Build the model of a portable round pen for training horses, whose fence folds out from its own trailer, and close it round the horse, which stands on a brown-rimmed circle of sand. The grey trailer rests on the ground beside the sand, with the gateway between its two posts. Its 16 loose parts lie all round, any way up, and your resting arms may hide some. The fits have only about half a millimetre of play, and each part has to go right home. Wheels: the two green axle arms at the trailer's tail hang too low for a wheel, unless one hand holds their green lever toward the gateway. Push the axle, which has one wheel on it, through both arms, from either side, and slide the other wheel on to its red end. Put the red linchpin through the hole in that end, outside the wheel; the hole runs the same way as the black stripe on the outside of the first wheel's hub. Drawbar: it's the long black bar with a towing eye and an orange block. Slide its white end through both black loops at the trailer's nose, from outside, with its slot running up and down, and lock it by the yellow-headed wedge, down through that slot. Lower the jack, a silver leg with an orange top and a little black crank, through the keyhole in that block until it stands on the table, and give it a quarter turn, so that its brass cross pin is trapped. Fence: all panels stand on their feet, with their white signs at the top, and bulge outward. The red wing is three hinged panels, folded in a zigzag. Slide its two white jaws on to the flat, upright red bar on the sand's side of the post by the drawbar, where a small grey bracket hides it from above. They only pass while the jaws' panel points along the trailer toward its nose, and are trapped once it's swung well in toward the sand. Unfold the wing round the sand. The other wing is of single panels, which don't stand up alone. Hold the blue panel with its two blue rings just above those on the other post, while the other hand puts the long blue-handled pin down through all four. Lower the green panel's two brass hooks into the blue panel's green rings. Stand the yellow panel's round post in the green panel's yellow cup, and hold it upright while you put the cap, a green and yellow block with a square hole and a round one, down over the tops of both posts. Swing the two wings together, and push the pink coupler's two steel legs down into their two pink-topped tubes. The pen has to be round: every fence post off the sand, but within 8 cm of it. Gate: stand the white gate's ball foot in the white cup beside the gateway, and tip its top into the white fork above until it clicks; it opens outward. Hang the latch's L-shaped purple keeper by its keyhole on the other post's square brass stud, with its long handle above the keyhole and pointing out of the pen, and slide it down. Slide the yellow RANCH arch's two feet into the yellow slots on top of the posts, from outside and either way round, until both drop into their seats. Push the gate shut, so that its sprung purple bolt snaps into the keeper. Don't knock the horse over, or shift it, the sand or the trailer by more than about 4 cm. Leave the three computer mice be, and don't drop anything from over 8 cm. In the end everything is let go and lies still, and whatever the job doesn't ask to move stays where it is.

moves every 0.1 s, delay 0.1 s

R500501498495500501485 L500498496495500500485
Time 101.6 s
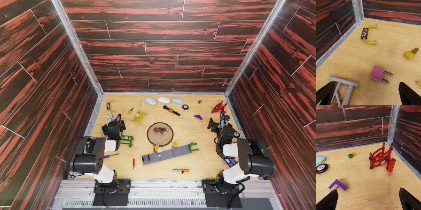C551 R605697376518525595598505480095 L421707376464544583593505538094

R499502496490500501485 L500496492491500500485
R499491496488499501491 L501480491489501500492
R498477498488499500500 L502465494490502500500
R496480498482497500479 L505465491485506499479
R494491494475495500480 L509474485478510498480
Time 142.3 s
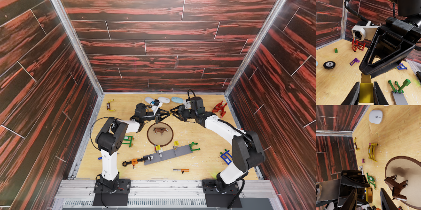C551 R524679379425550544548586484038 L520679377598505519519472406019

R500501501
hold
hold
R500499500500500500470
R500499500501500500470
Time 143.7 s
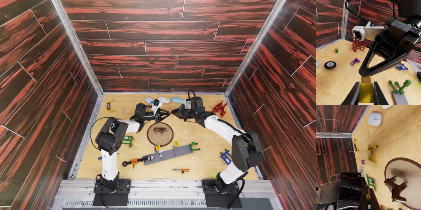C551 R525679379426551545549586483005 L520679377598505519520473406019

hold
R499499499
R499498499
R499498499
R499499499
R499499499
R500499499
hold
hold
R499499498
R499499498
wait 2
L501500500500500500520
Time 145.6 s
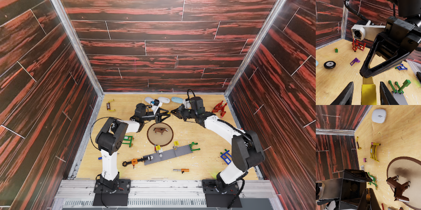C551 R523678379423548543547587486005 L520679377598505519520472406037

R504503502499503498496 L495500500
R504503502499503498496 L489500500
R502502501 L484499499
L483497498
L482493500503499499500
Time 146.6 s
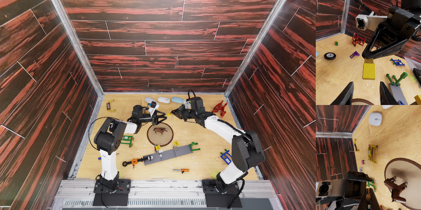C551 R525679379426550545549586484005 L514684376598508518519467408037

L491479500508499498500
L494479500508499498500
L495480500508500498500
L495480501508499498500
L495480501508499498500
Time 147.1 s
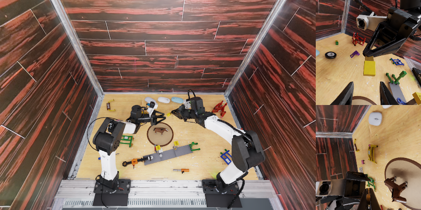C551 R525679379426550545548586483005 L512684375598507518519466408037

L496482501507499499500
L497488501505500499500
L499496500
hold
L500502501
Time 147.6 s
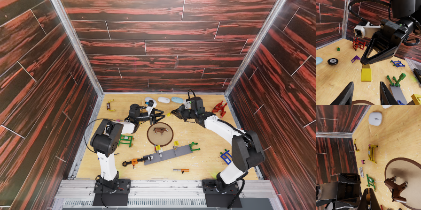C551 R525679379426550545548586483005 L511678375598504519519473406037

L500502501
L500502501
L500502501
L500502501
L500502501
L500502501
L501502501
L501502501
L500502501
L501502501
L501502501
L500502501
L500502501
L500502501
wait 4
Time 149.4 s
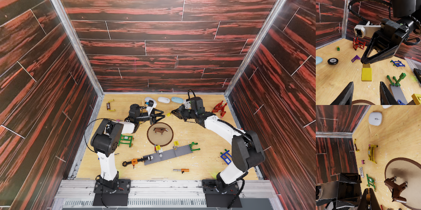C551 R525679379426550545548586483005 L511679375598504519519473406037

R506509485482500498496
R512519469464500495496
R520511455448501494496
R525505444438503494496
R529496441434505494496
R529493437433507494496
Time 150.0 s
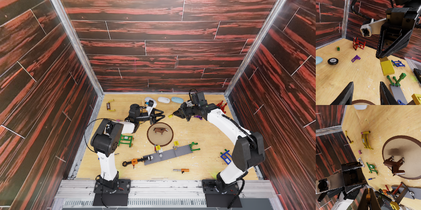C551 R527672371426563524549575455005 L511679376598505519519472406037

R523492449446506496496
R518490464460506498496
R513499476472504498496
R508508484479503498496
R506515487483502498496
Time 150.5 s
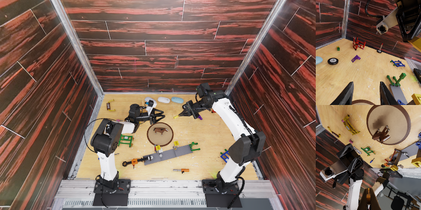C551 R533662361427568502546551427005 L511679376598505519519472406038

R504517491486501498496
R504516494488501498496
R504515495489501498496
R503513496491501498496
R502507497494501499496
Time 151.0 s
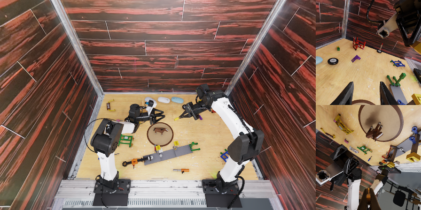C551 R534665359428569496546543422005 L511679376598505519519472406038

R501503497497500500496
R501501498
hold
hold
hold
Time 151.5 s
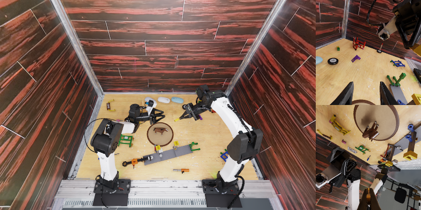C551 R534665358428569494545539420005 L511679376598505519519472406038

hold
L505492500490495499514
L510484501479490498514
L517463494472485494507
L522441486470482490500
L521429477471481483500
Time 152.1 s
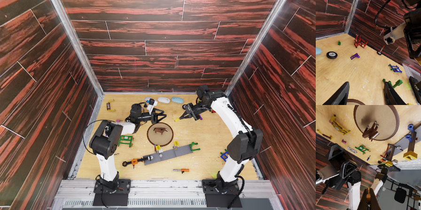C551 R534665358428569493545540420005 L514676375596507525526454415051

L515433473470480478500
L508466468465480473500
L505493464461481469500
L502518461466486476500
L500524462474491482500
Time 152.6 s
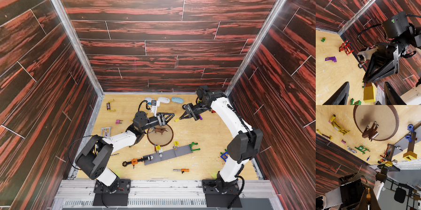C551 R534666358428569493545539420005 L523661359592499540523419445051

L495505478487493487500
L493487491497494489500
L494476498503495490500
L494478497504496492500
L495482496504497494500
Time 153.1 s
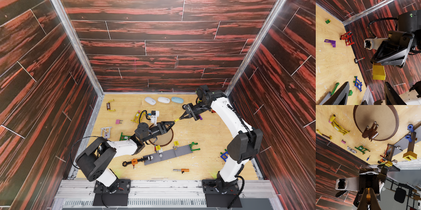C551 R534666358428569493545539420005 L523669353589500546518408464051

L496484495504498496500
L497487495504499497500
L499493497502499498500
hold
L500503499
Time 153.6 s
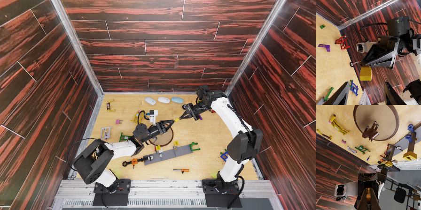C551 R534666358428569493545540420005 L522664352588493548514409461051

L500503500
L500503500
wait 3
L507502503500501501500
L512502506
L512501506500502502500
L514499508
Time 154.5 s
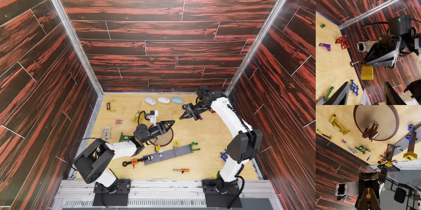C551 R534666358428569493545540420005 L523665352588494547514409462051

L513498508
L514501509
L514503508
L511503508
L511502508
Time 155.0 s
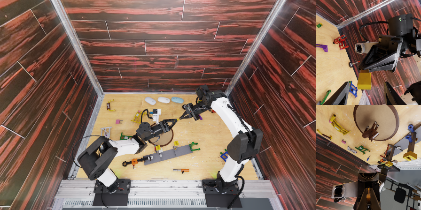C551 R534666358428569493545540420005 L527664354588493546513409461051

L511502508
L510503507
L508504506
L505504505
L505503505
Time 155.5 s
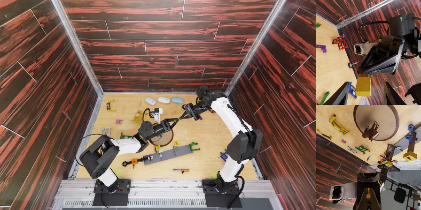C551 R534666358428569493545540420005 L528664355589493546513409461051

L505503505
L505503505
L504503504
L502503502
L501502501
hold
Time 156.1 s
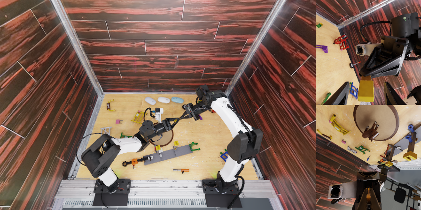C551 R534666358428569493545540420005 L530664356588495546515409461051

hold
L500499500500500499469
L500499499500500499469
L500499500500500499471
L500499500500500499487
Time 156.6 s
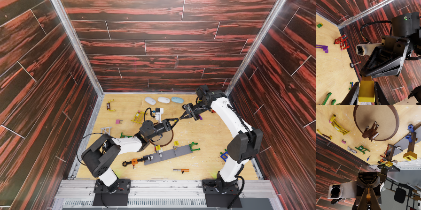C551 R534666358428569493545540420005 L530665356589495546515409461020

L500499500500500499489
L500499500500500499489
L500499500500500499489
hold
hold
hold
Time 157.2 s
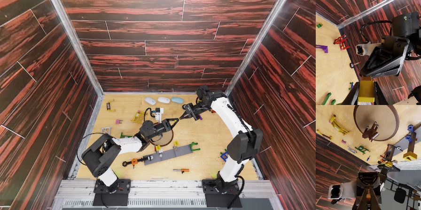C551 R534666358428569493545540420005 L530665356589495546515409461019

hold
R500500498499500499520
R500500497499499499520
R507496496499498499515
R513492495500497498500
R526487499508494495537 L499505500498500502490
R537484503517491492537 L499511501496499504490
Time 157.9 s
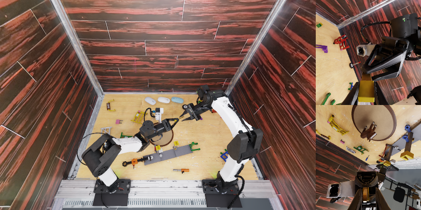C551 R537665358429570492547539421032 L530665356588495546515409462019

R553493505530485483519 L502527502487498512490
R566502506541480475500 L504542504479497520490
R577506499546475466500 L502548499471496529490
R583507494548472460500 L498547493467496534490
R585508490544470455500 L486540480466495537490
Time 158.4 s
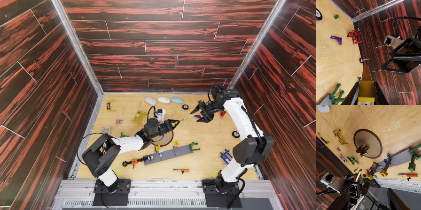C551 R558665359444583509568551447059 L532674357586518547531407479019

R586510489539470452500 L475536470466495539490
R583509487531471451500 L459532458467495541490
R580508484525474451500 L449528451468496542490
R563505483517481460500 L438526444470496544490
R548504483512487469500 L431523440471497545490
